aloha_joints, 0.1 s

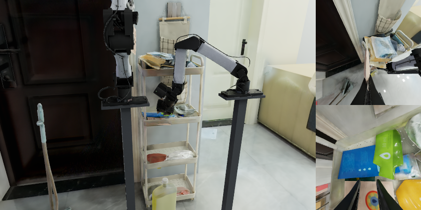R joints 62 150 64 28 30 68, 281 59 51, 66 17 -73, -14 -93 -34, 37. L joints -5 40 70 -71 15 10, 175 231 536, 71 -32 -63, -39 -92 3, 4. Camera -979 349 574, 92 -20 -34, -21 -98 0
[-0.092, 0.694, 1.214, -1.231, 0.258, 0.169, 0.04, 1.088, 2.623, 1.114, 0.494, 0.531, 1.195, 0.39]

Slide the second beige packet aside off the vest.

[-0.092, 0.694, 1.214, -1.231, 0.259, 0.169, 0.00, 1.075, 2.641, 1.128, 0.499, 0.527, 1.182, 0.39]
